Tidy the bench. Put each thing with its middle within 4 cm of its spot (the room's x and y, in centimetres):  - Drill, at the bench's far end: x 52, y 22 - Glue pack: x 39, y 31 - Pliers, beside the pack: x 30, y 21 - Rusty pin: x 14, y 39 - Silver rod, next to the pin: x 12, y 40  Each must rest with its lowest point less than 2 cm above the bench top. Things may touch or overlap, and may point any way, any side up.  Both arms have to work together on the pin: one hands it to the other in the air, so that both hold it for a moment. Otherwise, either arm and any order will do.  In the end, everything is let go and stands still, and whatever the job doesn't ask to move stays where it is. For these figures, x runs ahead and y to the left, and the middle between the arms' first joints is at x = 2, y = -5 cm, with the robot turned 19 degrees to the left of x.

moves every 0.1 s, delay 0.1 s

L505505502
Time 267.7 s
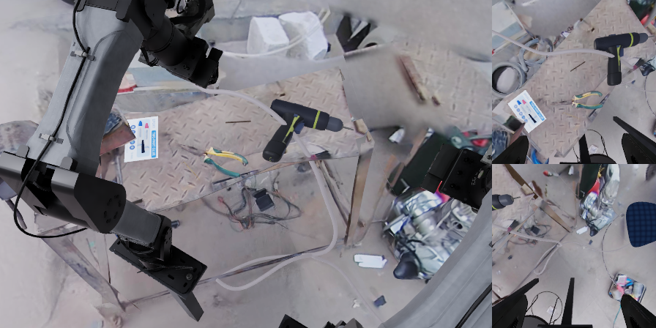C558 R586623315521588542587502450092 L475619376524587543587500451092

L509510503
L518519505498500501500
L524525507498499501500
L523525507497498501500
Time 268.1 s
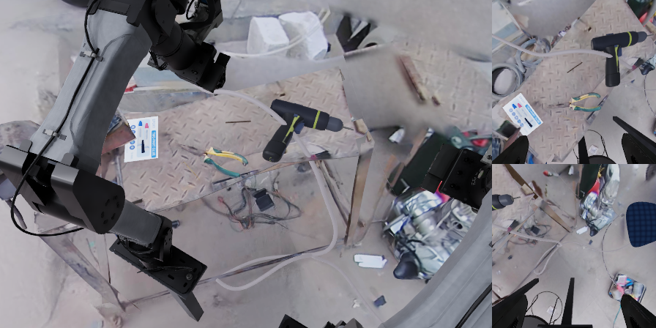C558 R586623315521588542587502450092 L480623377525588541586500449092

L522528507497496502494
L523528509497496502494
L525530509497496502500
L517523507497496501500
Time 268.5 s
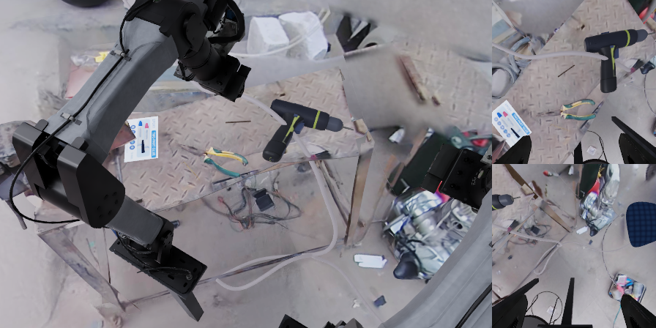C558 R586623315521588542587502450092 L489633379523589539586500448087

L518523507498496501500
L521524509499496501500
L526530509498497502500
L518525506497497502500
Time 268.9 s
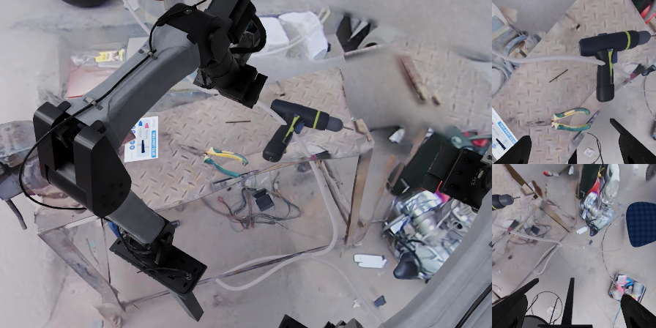C558 R586623315521588542587502450092 L497641382522590537586500450087

L519524506497497502493
L522524508498497501493
L527530509498497502500
L519525506498497502500
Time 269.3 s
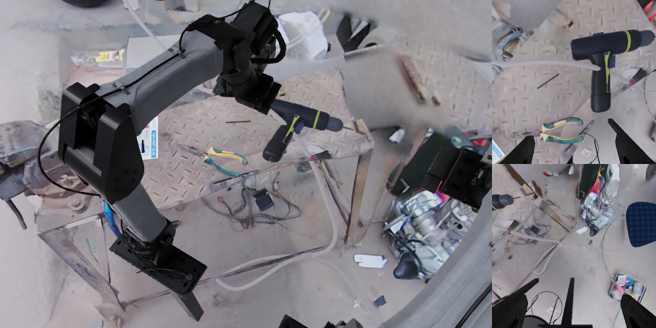C558 R586623315521588542587502450092 L505650384520591535587499450081

L519524506498497502500
L522524508498497501500
L526529509498498502500
L521523508
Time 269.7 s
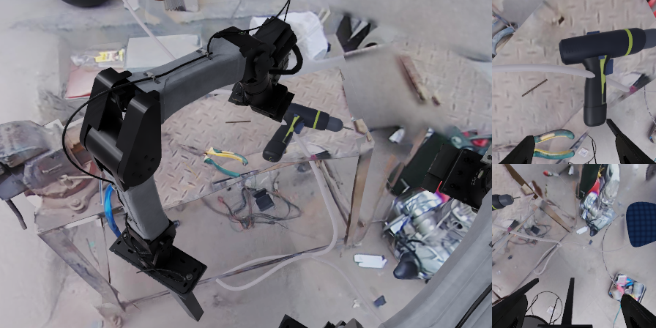C558 R586623315521588542587502450092 L512659385518593532587500451081

L519516508500498500495
L518511510501498499495
L519511509
L518508509501498500500
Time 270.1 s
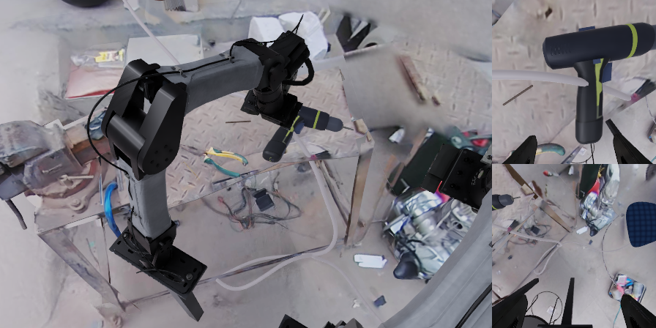C558 R586623315521588542587502450092 L517668386516594529588500452076

L517503510
L516498511503498499500
L514496511503499498500
L514496510503499498500
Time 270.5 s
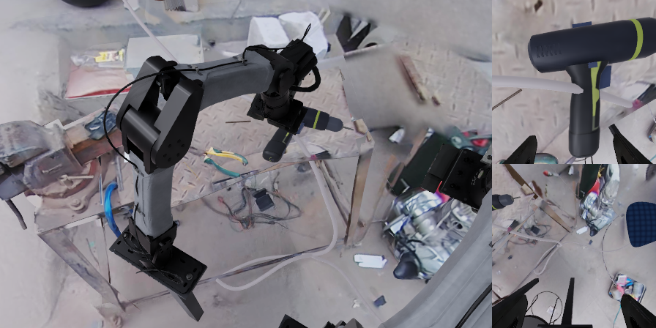C558 R586623315521588542587502450092 L520673387514595527588501453076

L514496510503499498500
L514497509503499498500
L514497509503499498500
L512495509503499498500
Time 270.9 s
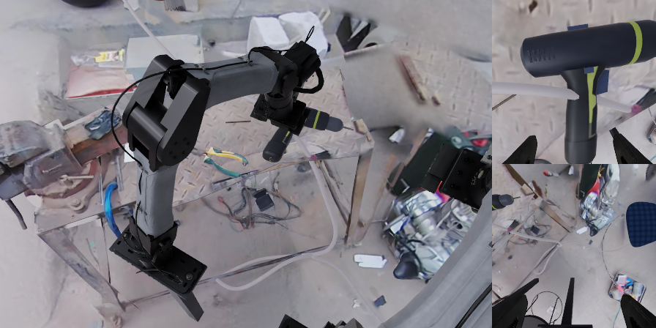C558 R586623315521588542587502450092 L522675387514595527588501453076

L510492509503499498500
L509491509503500498500
L509491508503500498500
L508492507503500498500
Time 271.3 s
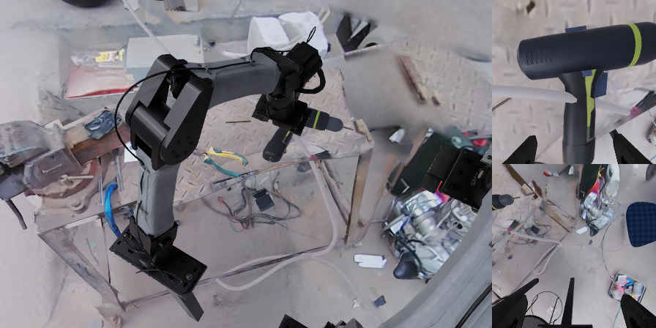C558 R586623315521588542587502450092 L523675388514595527588500453076

L507492507503500498500
L507492507503500498500
L507492507503500498500
L507492507503500498500
L507492507503500498500
L507493506
L505495504
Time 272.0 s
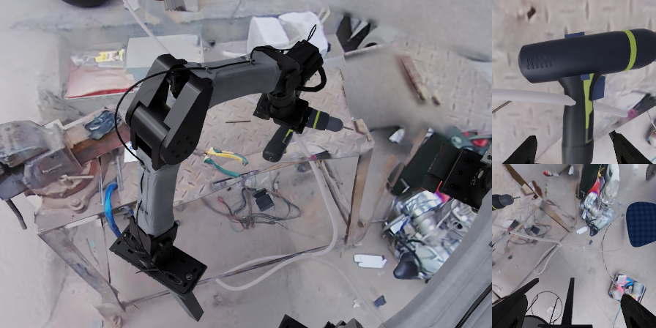C558 R586623315521588542587502450092 L524674389515595528588500453076

L502499502
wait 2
L501504500500499501500
L500508500
L499517498499499502500
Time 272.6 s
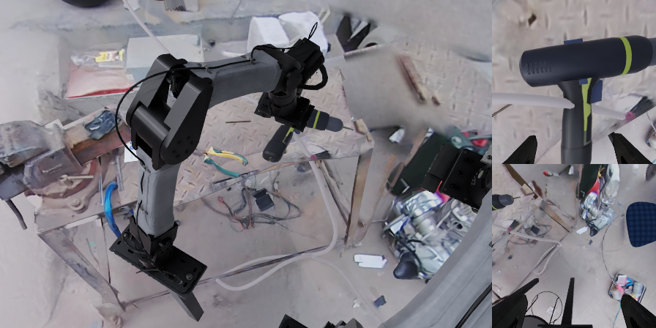C558 R586623315521588542587502450092 L525674390516594529588500453076

L497525495498499503500
L493536491496499505500
L490544488495499506500
L490543488495499505500
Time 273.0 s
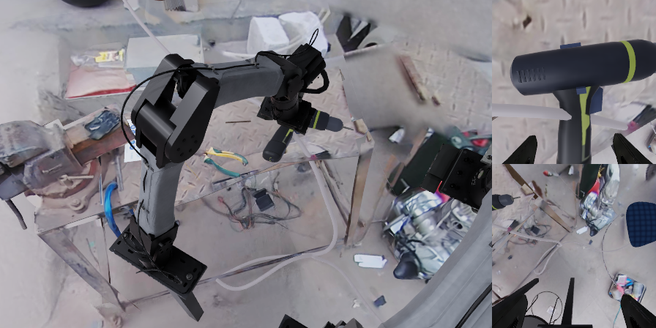C558 R586623315521588542587502450092 L526680391516594530589500454076

L491539489496499504500
L491531490497499503500
L492527490497500503500
L492522490497500504500
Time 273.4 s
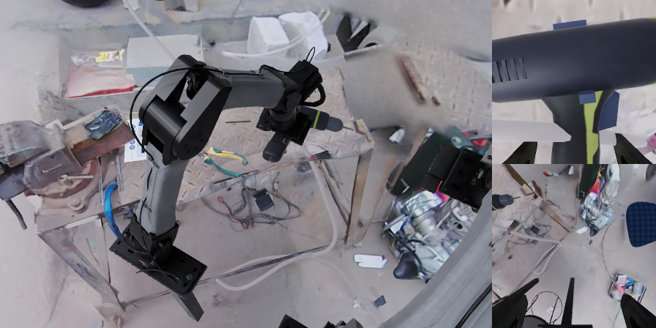C558 R586623315521588542587502450092 L525688390515594530589500454076

L492518491497500504500
L492515491497500503500
L492512491497500503500
L492512491497499503460
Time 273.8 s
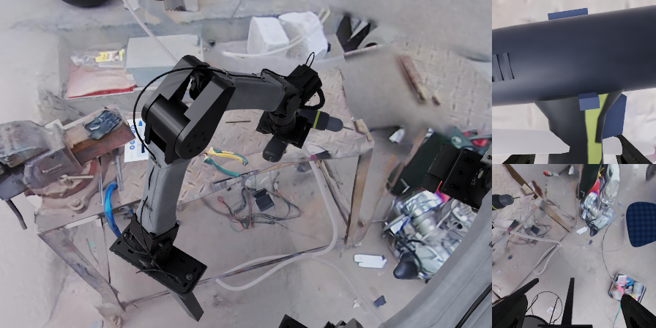C558 R586623315521588542587502450092 L525690390515594530589501454076

L492511491497499503460
L492511491497500503460
L492511491497500503460
L492511491497500503460
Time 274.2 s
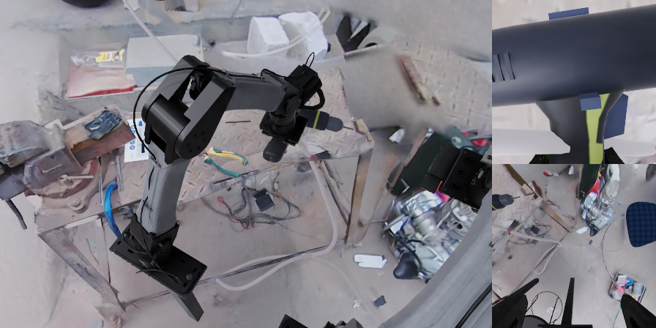C558 R586623315521588542587502450092 L525690390514594530589501454043

L492511491497500503460
L493505492497500503490
L494500493497500503490
L496485496497500503490
L499469499498500502490
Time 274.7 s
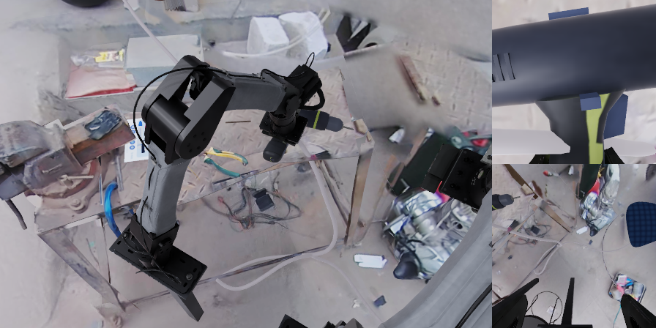C558 R586623315521588542587502450092 L525690389514595529589501454042

L504458513500502500490
L511449527504504497490
L518450545508509494490
L521450557510511491490
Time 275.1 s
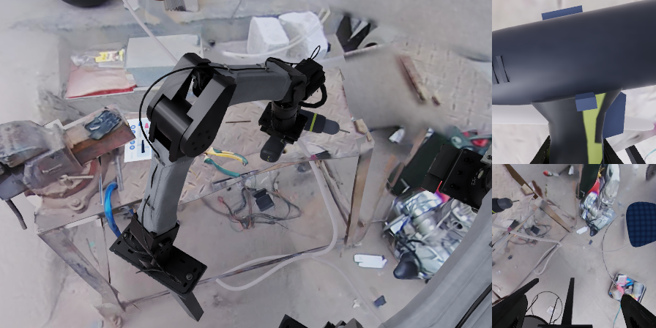C558 R586623315521588542587502450092 L523686387505598518588504452042

L519452550512509490490
L516452541512507489490
L518452542511510489490
L523452552511513488490
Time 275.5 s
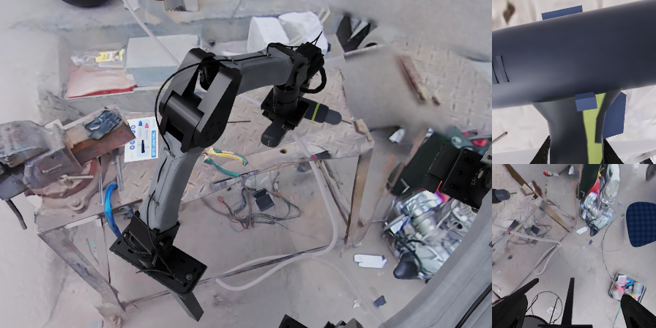C558 R586623315521588542587502450092 L525685398506598517583504445042

L522452553512512488490
L519454550513511488490
L517457545512511488490
L517465537511509488490
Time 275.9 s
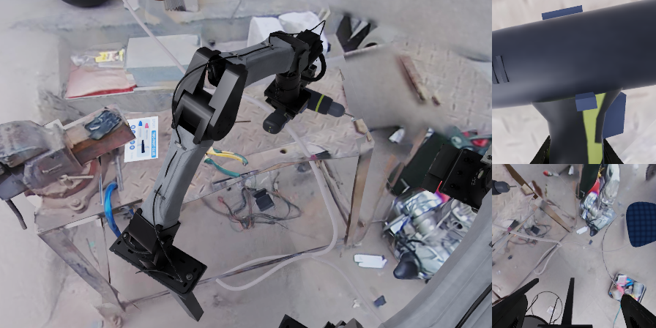C558 R586623315521588542587502450092 L527687409510598516578502437042

L517472528511507488490
L514478521510505490490
L512484516509503491490
L507486510506502492490
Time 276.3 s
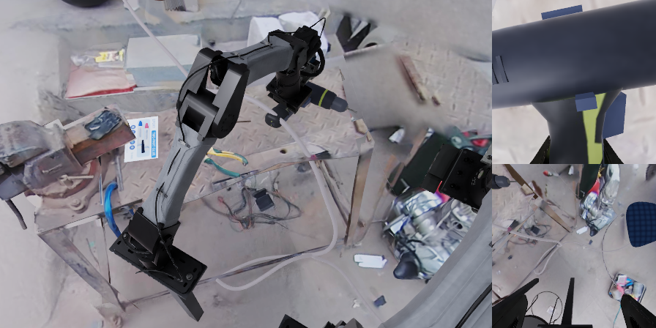C558 R586623315521588542587502450092 L530689414515597520575502434042

L505489507504501494490
L503490503503501495490
L502492503502501495490
L501495501501501495490
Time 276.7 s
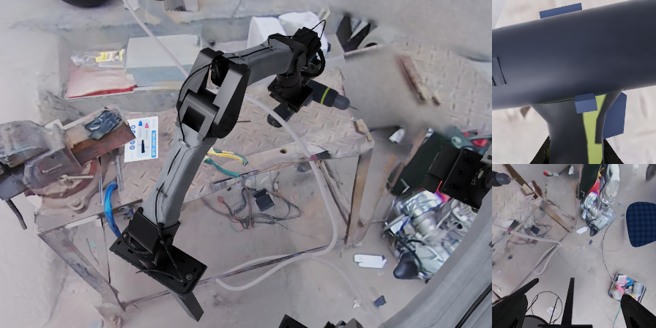C558 R586623315521588542587502450092 L532690416518596523574502433042

L501497501501501496490
L501499500501501496490
L501502500500501496490
L500502500500501496490
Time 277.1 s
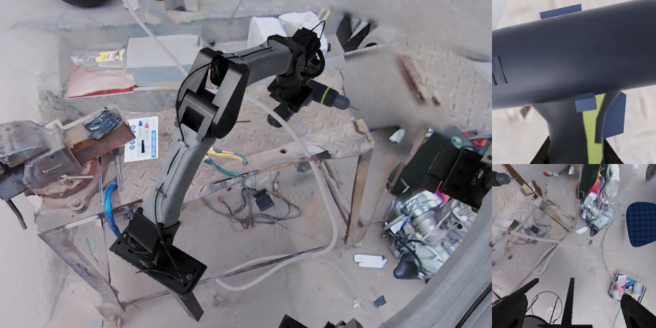C558 R586623315521588542587502450092 L532690416519595524574502433042

L501502500500501497490
L501502500499501497490
L500502500499501497490
L501501500499501497529
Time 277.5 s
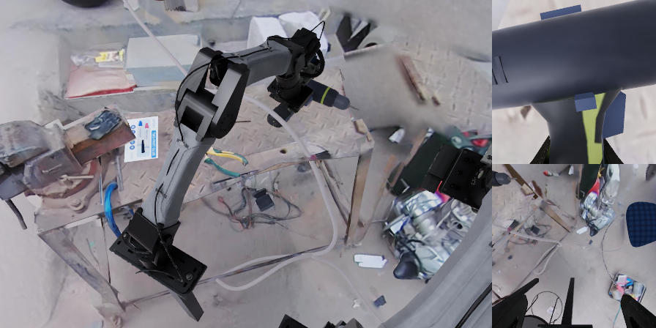C558 R586623315521588542587502450092 L532690416519595525574502433042

L500502500499501497529
L500502500499501497523
L498503497
L497503496
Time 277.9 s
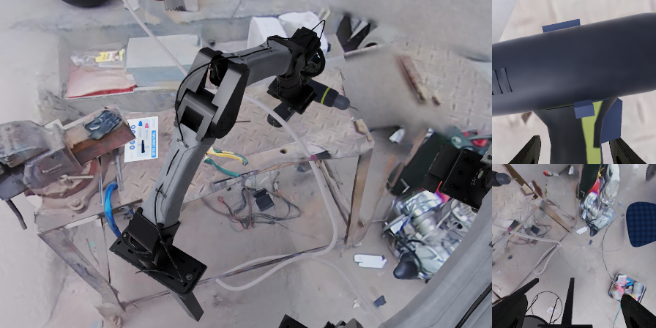C558 R586623315521588542587502450092 L533689417521594526574502433069

L496503496
L496504496
L497503497
L497502497
L497502497
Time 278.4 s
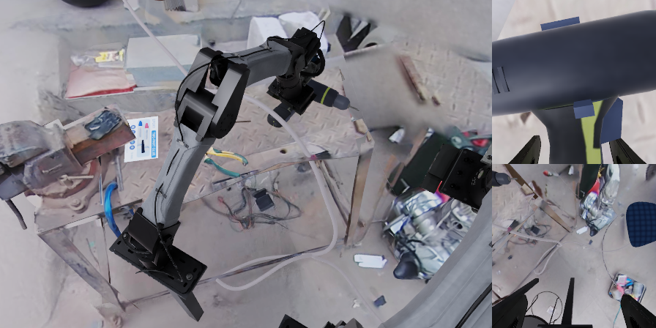C558 R586623315521588542587502450092 L533690417521594526574502433069

L497502497
L497502497
L497502497
L497502497
L497502497
L497502498
L497500499
L498499500
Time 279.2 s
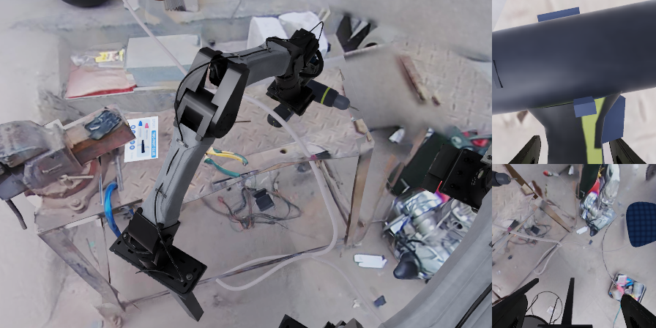C558 R586623315521588542587502450092 L532691416522595524574500433069

L499498500
L500498500
L499498500
L499498500
L500498500
L500497500
L500497500
L500497500
L500491501
L501485502
L503469504
L507452510503500498500
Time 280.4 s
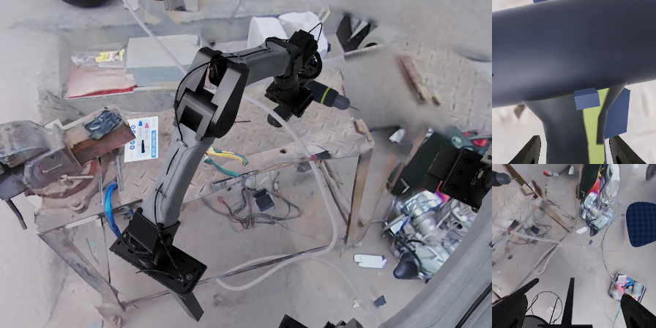C558 R586623315521588542587502450092 L531690414519596520574499433069

L508442514504502497500
L506443511504503498500
L497460503502508499500
L489477494500513501500
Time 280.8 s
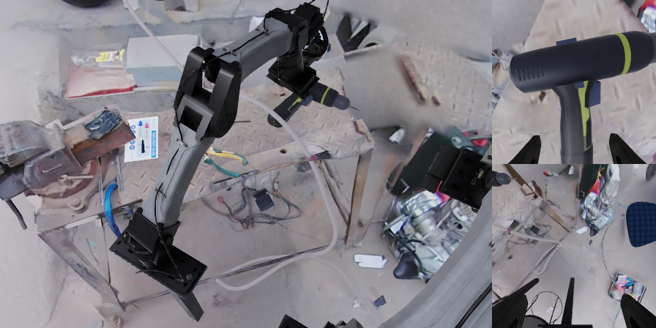C558 R586623315521588542587502450092 L532674417521595522573500431069

L477493482498518504505
L472494475499522504505
L480487480501519502500
L481482481503520500500
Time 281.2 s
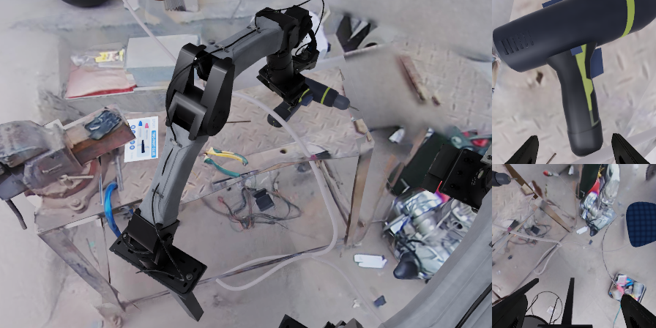C558 R586623315521588542587502450092 L524676411518598513561499421073

L478484478502522500500
L481487480501518500500
L480488481501520501506
L478491476501522502506
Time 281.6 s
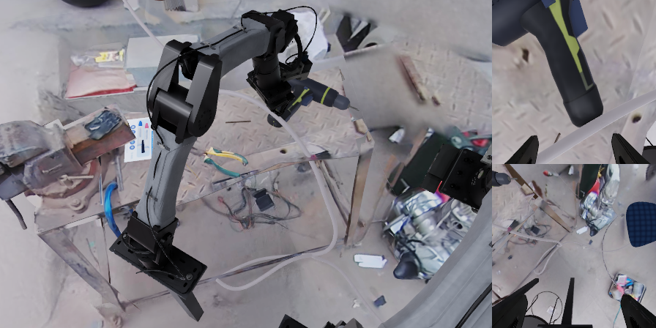C558 R586623315521588542587502450092 L516676405518598507546498411074

L482490481501519501500
L480489480502520501500
L476491477502522501500
L480491480502518501500
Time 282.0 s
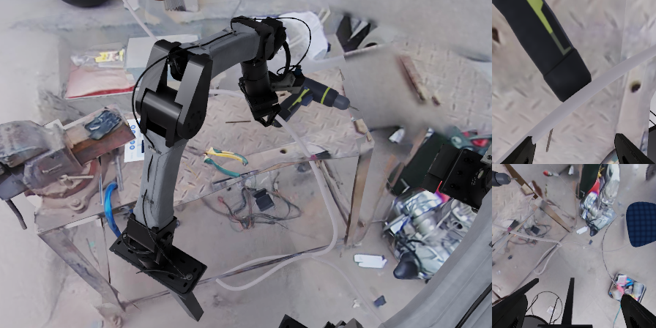C558 R586623315521588542587502450092 L509677398515599501529497404079

L480491481503520501505
L477493478503522502505
L480493482503518502500
L478493483504519503500
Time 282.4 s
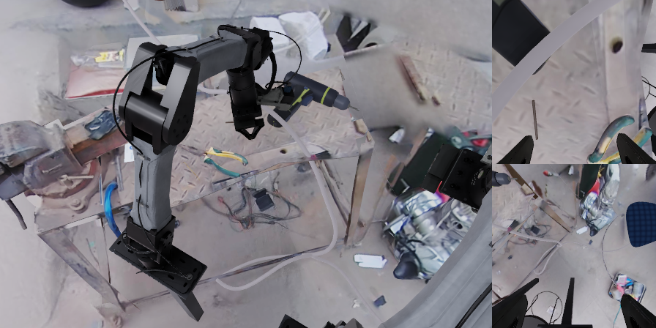C558 R586623315521588542587502450092 L501678390512599496510495401083

L475495480505521504500
L478495483504518504500
L477495484505519504506
L476497484504519504506
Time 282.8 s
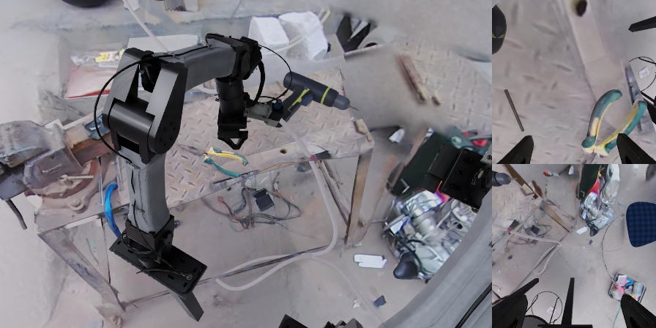C558 R586623315521588542587502450092 L494679384508600495492496400085

L476497483504518504500
L479496487504516504500
L483495489504515503500
L485496491504513503500
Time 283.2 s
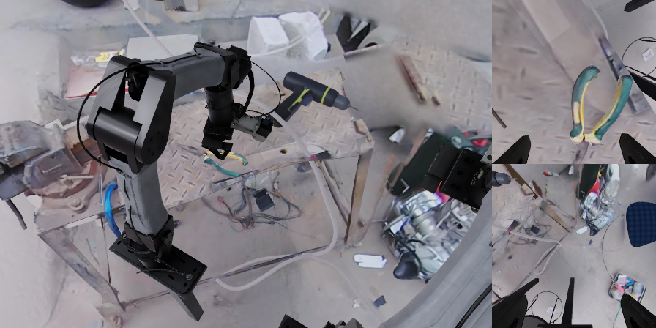C558 R586623315521588542587502450092 L487680378504600494476496403089

L487495494504511502500
L489495495503508502500
L491495497503506502500
L492495497503506502500
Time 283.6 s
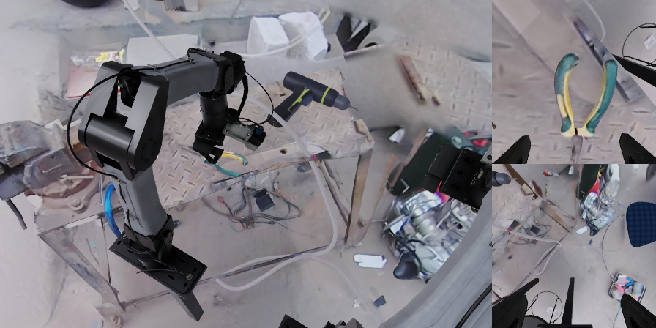C558 R586623315521588542587502450092 L483681375501600495467496406089

L491495496503506502500
L491495496503506501500
L492495497503505501500
L494495499503503501500
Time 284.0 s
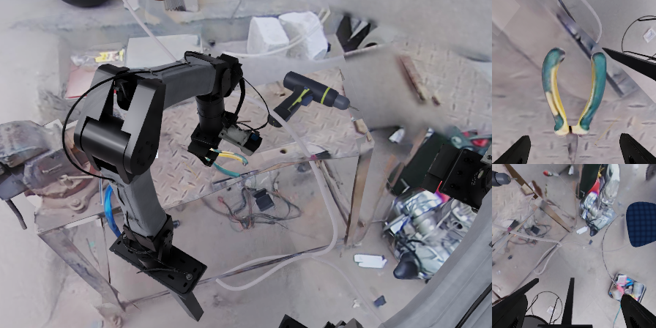C558 R586623315521588542587502450092 L481681373500600495462495408089

L496495501503502501500
L497495502503501501500
L498495501
L498494501
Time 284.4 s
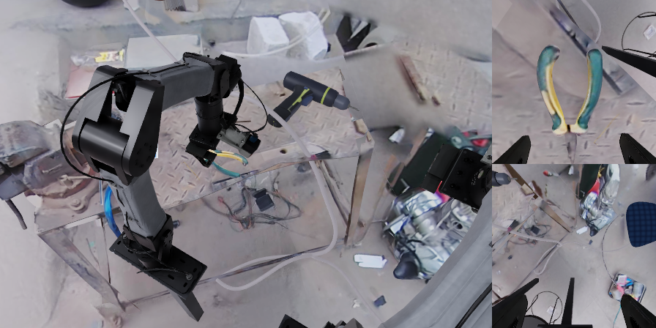C558 R586623315521588542587502450092 L481681373499600495460495409089

L498494501
L498494501
L498494501
L498494501
L499496501
L499498500
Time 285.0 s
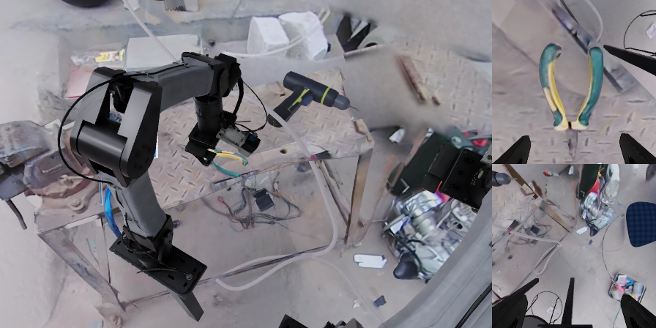C558 R586623315521588542587502450092 L480680374499600497460497409089

hold
hold
L499503499
L499506499
L498514499499501500500
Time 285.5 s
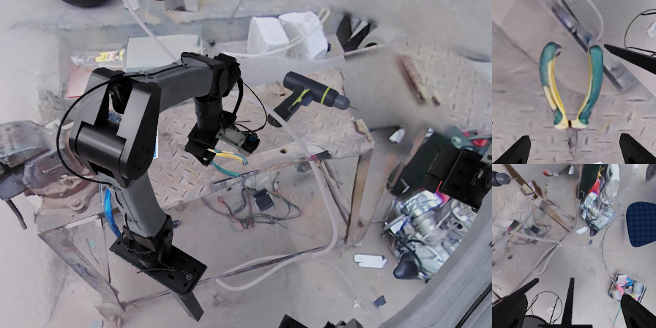C558 R586623315521588542587502450092 L480680373499600498460497409089

L498519500
L497524499497501501500
L498527498496501501500
L498527496495501501500
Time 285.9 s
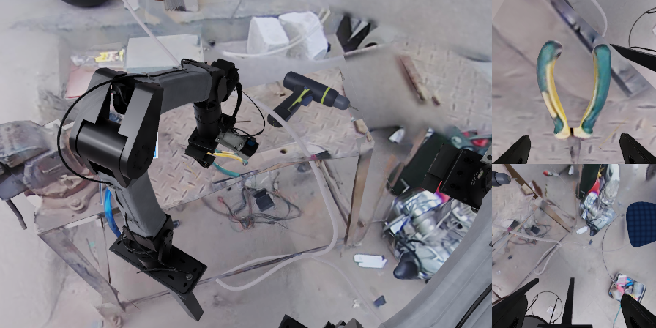C558 R586623315521588542587502450092 L480685374500600500459500409089

L498523495496500501500
L499518496496500501500
L499516497496500501500
L499514497496500501500
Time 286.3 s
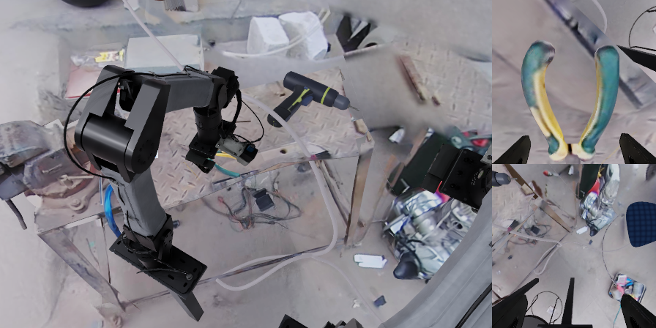C558 R586623315521588542587502450092 L480690374499600499458499409089

L499512497497500501500
L499510497497500501500
L499509497497500501500
L499508497497500501460
